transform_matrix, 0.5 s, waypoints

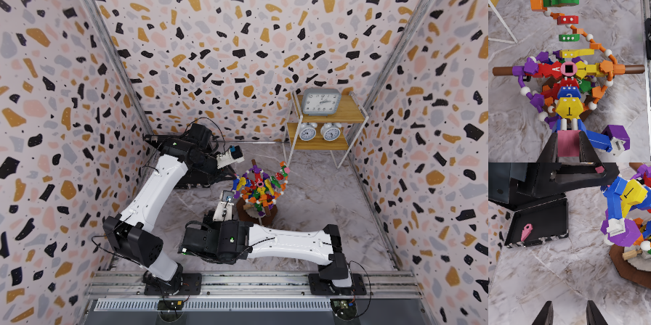R 166 134 264, 83 15 -54, -2 -95 -30, 27. L 295 89 292, 12 -70 -70, -99 -17 0, 19. Camera -129 62 879, 64 -2 -77, 0 -100 2
right matrix: 0.559 -0.024 0.829 0.166 -0.261 -0.954 0.148 0.134 0.787 -0.299 -0.540 0.264; gripper: 0.027
left matrix: 0.119 -0.985 0.125 0.295 -0.692 -0.172 -0.702 0.089 0.713 -0.003 -0.702 0.292; gripper: 0.019

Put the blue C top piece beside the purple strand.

right matrix: 0.558 -0.024 0.829 0.166 -0.262 -0.953 0.149 0.134 0.787 -0.300 -0.539 0.264; gripper: 0.028
left matrix: 0.106 -0.987 0.124 0.297 -0.693 -0.163 -0.703 0.080 0.713 -0.012 -0.701 0.283; gripper: 0.000
